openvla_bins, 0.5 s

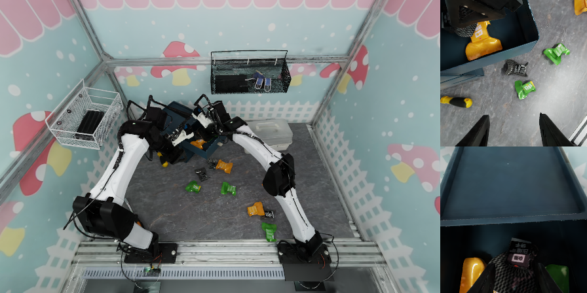R -93 -72 895, -63 4 78, 59 -63 51, 44. L -162 32 758, 37 34 87, 62 61 -50, 55. Camera 859, 0 -63 -78

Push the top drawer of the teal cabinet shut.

142 112 94 139 114 136 123 128 128 128 128 128 128 154
